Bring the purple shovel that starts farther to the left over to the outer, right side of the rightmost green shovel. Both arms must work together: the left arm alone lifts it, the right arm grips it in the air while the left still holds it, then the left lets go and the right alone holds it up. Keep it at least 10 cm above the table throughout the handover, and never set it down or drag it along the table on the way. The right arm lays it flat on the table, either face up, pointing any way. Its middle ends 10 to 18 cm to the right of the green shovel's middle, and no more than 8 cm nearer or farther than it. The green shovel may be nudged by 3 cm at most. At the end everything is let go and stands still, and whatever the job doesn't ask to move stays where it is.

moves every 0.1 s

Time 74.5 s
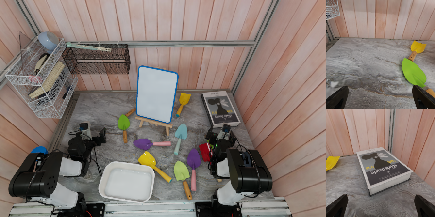C550 R576689375532514594595500467093 L407693378506522597600493496093

L511498497498503503460
L523496495495505505460
L539492491491510510471
L548489489489513514491
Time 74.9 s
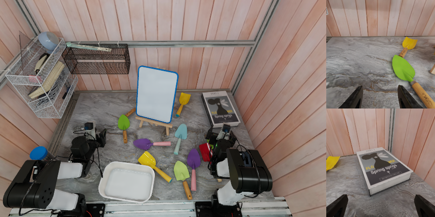C550 R576689375532514594595500467093 L416690376513526596599496487048

L553493488484515519500
L555500487480516523500
L554508484476518527500
L552512482475519530500
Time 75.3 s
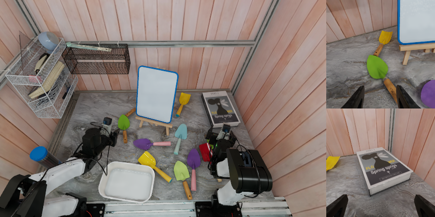C550 R576689375532514594595500467093 L437685374527542587593511466046

L548514480475520532500
L546514480476521532500
L543518480476522533500
L541518480476523533500
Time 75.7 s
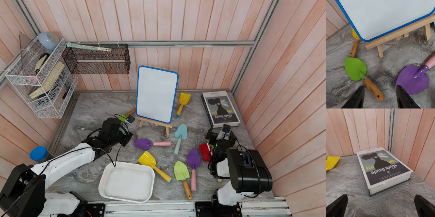C550 R576689375532514594595500467093 L456685370531566569577525441046

L540517480478524533500
L539515480479525532500
L538515480479526532500
L537515480479526532500
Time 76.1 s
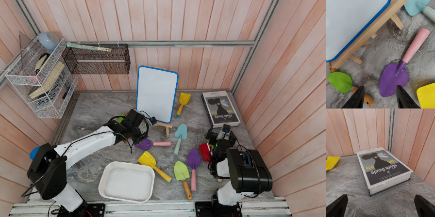C550 R576689375532514594595500467093 L474688368526585547550530419046

L536516480480527532500
L534517478480527532500
L526517478482524529500
L519516479484521527500
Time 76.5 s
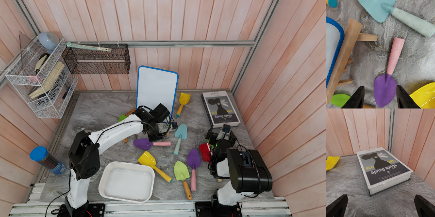C550 R576689375532514594595500467093 L491692366513595528520525405046

L508514480487516523500
L502510483489513519500
L494507485492508514500
L490504488494505510500
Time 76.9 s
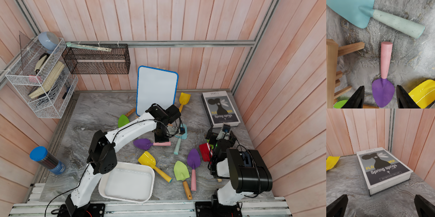C550 R576689375532514594595500467093 L496694364503598520506519402046

L488503490496503508500
L492501493497502506500
L494501495498502504500
L495501495498502504500
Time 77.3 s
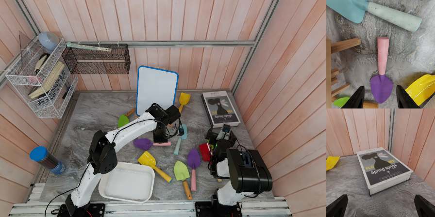C550 R576689375532514594595500467093 L494694363501598518504518402046

L496502496498501503500
L498502497
L499502498
hold
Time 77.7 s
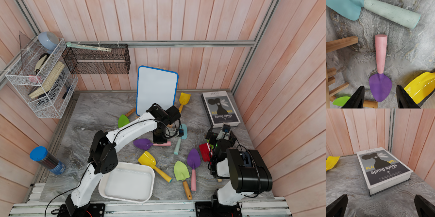C550 R576689375532514594595500467093 L494695362499599516503517401046

hold
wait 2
L501507503500500500494
L502515506500501500494
L502528508
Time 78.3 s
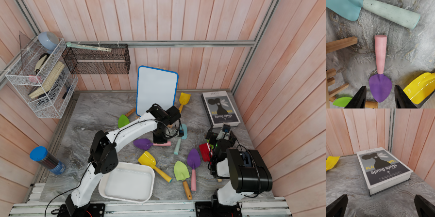C550 R576689375532514594595500467093 L494696362498599516502516401041

L502539510
L502542510500501500500
L504539510
L504529509502501497500
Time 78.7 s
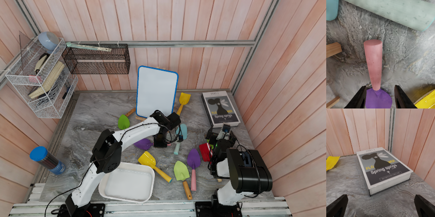C550 R576689375532514594595500467093 L494708362496599514500514401041

L504522509503500497500
L503516509503500497500
L503512508502500497500
L502508507
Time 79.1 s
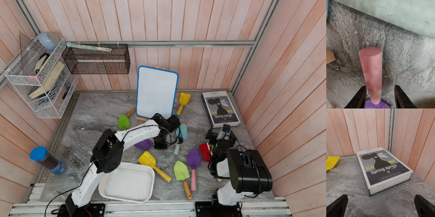C550 R576689375532514594595500467093 L494712363498599516499516401041

L501506506
L499505505
L498505504
L498505504
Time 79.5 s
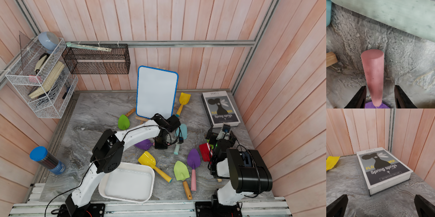C550 R576689375532514594595500467093 L495713363499599517499517401041

L498505503
L498503503
L499502502
hold
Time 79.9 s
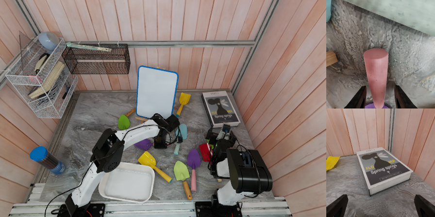C550 R576689375532514594595500467093 L494714364498599517500517401041

hold
hold
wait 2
R497497499500498501495 L500499501500500500495
R495494499501497503495 L500499503500500500495
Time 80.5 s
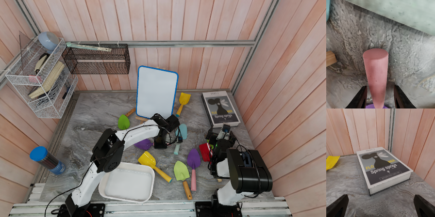C550 R576689374532514594595500468090 L494714364498599516500516401038

R490488497501493505492 L500499503500500500492
R485484495502491508492 L501498503500500500492
R478482492501486511492 L501496502501500500492
R474485490499483514492 L501496502501499500492
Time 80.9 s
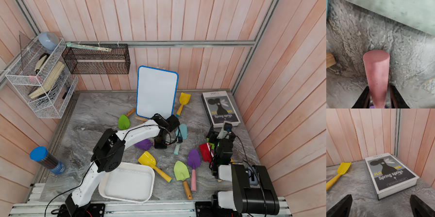C550 R572680373523509597597508477079 L494715364498599516499516401027

R469490487496479517492 L500496501501500500492
R465494485494477519492 L500496501500500500492
R462498485492475520492 L500486498500500499492
R460498485491474521492 L501475495500500499495
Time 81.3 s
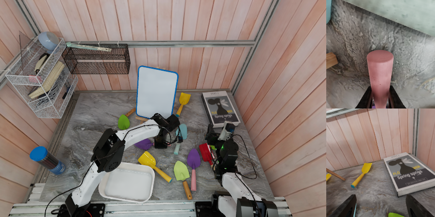C550 R563674369501511599597524497067 L494714365498599516499516401022

R460496485490474521492 L499453488501501499495
R459491484491474521492 L498433482503502497506
R459489483491474521495 L496423479510509489500
R459490482491474521500 L496417477517517481500
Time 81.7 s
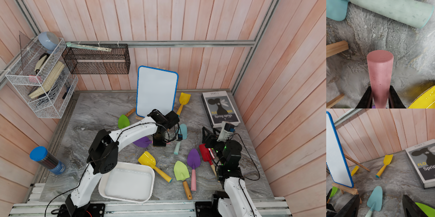C550 R552671364475514596589542517058 L492701361501598518497518402022

R460490481490475520500 L496425478522524476500
R460489480490475520500 L504437486525527472500
R460486480490475519500 L512450493527529470500
R460485480490474519500 L515457497528530470500
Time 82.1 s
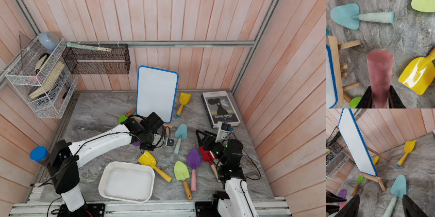C550 R542670359452516586574560530058 L486686353527591532479538410022

R460485479489474518500 L517457499529531469500
R460485478489474517500 L516452502531531467500
R459485478488474516500 L516450503533531467500
R459486478487474516500 L517448500534532467500
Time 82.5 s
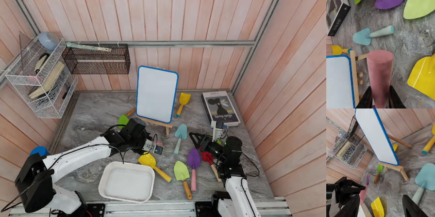C550 R531667353430514570554575538058 L485682351556574539469561427022

R460488479486475515500 L517449499535533467500
R462488479486475514500 L516449497536533467500
R463486480486476513500 L514449495537534467500
R464484481487476513500 L512447492539534468500
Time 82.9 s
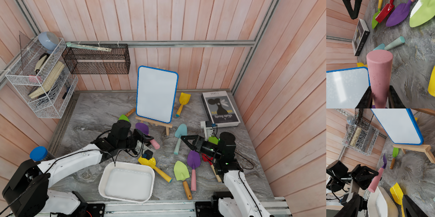C550 R519668348414515549534588533058 L485678352580548535471583452022

R463483481488476512500 L511446490540534468500
R464482482488476511500 L509449488541534469500
R464482484489476510500 L508457487539533472500
R465482486488476510500 L505462485537531474500
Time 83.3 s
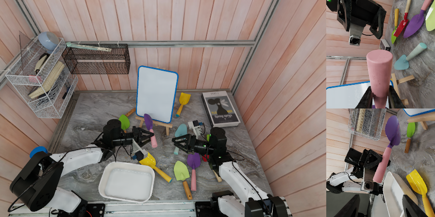C550 R508667344404513525518596522058 L487672354596518520486597482022

R464485487488476509500 L503463484533526478500
R464485489488476508500 L501466482529522481500
R462485492493483507500 L500470482523515487500
R461485495499490505500 L499475485516510491500
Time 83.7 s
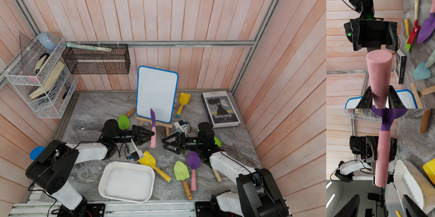C550 R496667340400509503509599509058 L488667352600501505499600504022

R464486496502495504500 L498479488511506494500
R467486503504500503500 L498484491508504495500
R475488508505502503500 L498486493506503496500
R480490509504503502500 L498488494505502496500
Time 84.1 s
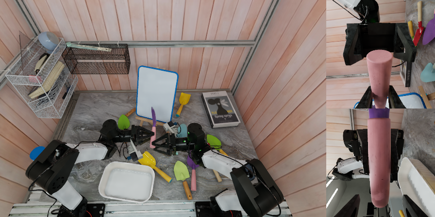C550 R486667338400508498507599509058 L488665351600497501503599510022

R488490509504503502500 L498491496503501497500
R493490507504503502500 L498494497
R496490506504502502500 L499497498
R496491505504501502500
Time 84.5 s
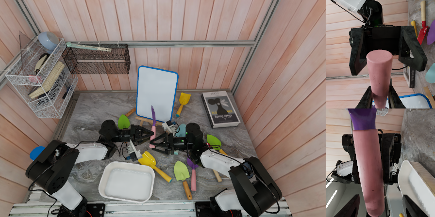C550 R484666339400508499508599509058 L488663350600495500505599512022

R496491504503501502500
R496491503503501502500
R497493503503500502500
R499496502
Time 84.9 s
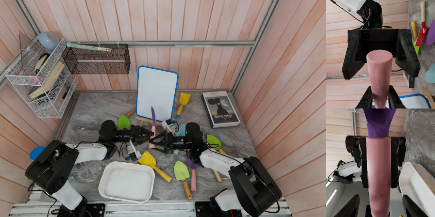C550 R483665340400506500506599512058 L488663350600495500505599512022

R499498501
hold
hold
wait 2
R502500500500500500495
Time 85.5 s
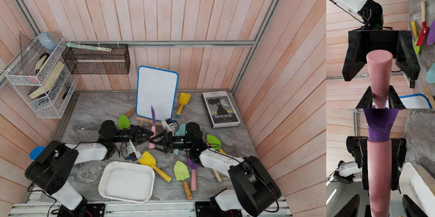C550 R483664340400506500506599513057 L487662350600495500505599512022

R503499500500500500495
R503499500500500500492
R503499500500500500492
R502499499500500500492
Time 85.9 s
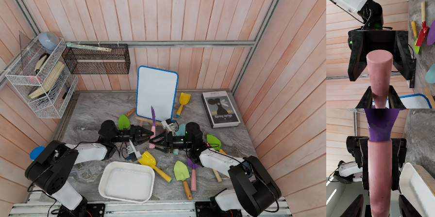C550 R483664340400506500506599513047 L487663350600495500505599512022

R502499499500500500492
R502499499500500500492
R502499500500500500492
R502499499500500500492
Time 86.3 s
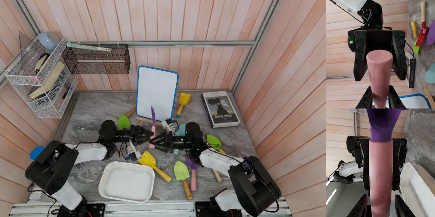C550 R483664340400506500506599513035 L487663350600495500505599511022

R502499499500500500492
R502499499500500500492
R501500499500500499492
R501501499499500499492
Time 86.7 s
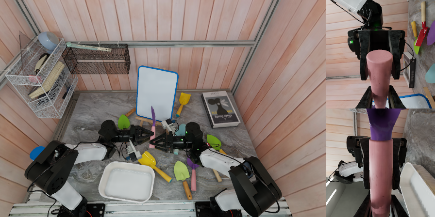C550 R484664340400506500506599512025 L487663350600495500505599512022

R501500499500500500492
R501500500500500500492
R501500500500500500495
R501500500500500500495 L500501500500500501538
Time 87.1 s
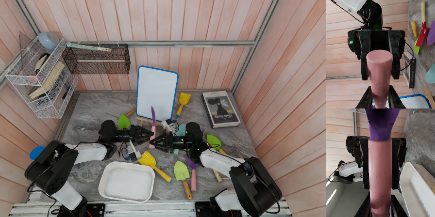C550 R484664340400506500506599512024 L488663350600495500505599512029

R500500500500500500506 L500501500500500501538
L500501501500500500523
hold
hold
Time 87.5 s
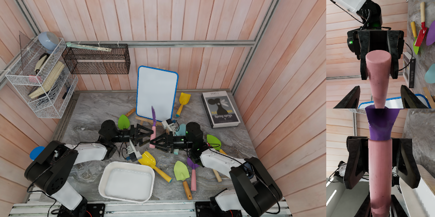C550 R484664340400506501506599512024 L488663350600495500505599512059

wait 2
L492500500
L484501500
R509500500501502498500 L471502500
R519500500502504496500 L463501497
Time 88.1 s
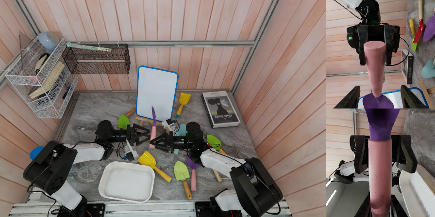C550 R485664340400507501507599512024 L482664352600496503504599511059

R532500500503507492500 L461498494
R540503499503508489500 L463497492501504500500
R543510497501508486500 L470498491501505500500
R543514496500508484500 L476498490501505500500
